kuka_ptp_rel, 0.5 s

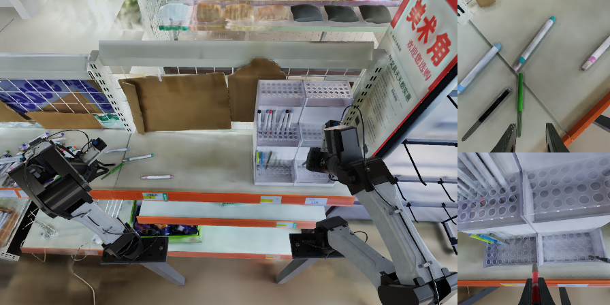R joints 15 43 52 -58 5 23, 215 -267 219, 65 8 -76, -10 -98 -19, 7. L joints 45 98 62 -53 34 90, 274 453 82, 41 -38 -83, -70 -71 -2, 31. Camera -195 -2 888, 54 0 -84, -2 -100 -1

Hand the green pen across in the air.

R: PTP_REL {A1 -17.32, A2 -0.48, A3 -9.20, A4 7.67, A5 -4.35, A6 -14.31}
R: GRIP(0.0)
L: PTP_REL {A1 0.57, A2 3.73, A3 3.26, A4 -0.87, A5 -1.32, A6 0.85}
L: GRIP(31.8)
